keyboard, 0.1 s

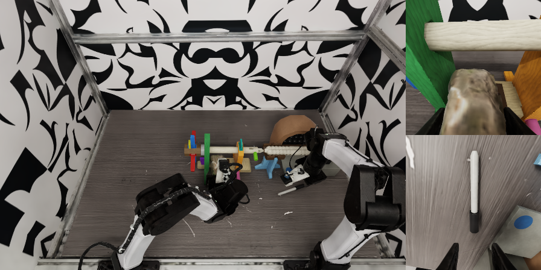R 393 815 434, 4 100 1, -32 0 95, 38. L 63 816 479, -7 28 96, 100 5 6, 67. Camera 882, 0 78 63, 100 0 0

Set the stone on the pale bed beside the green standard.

L> w3 x11
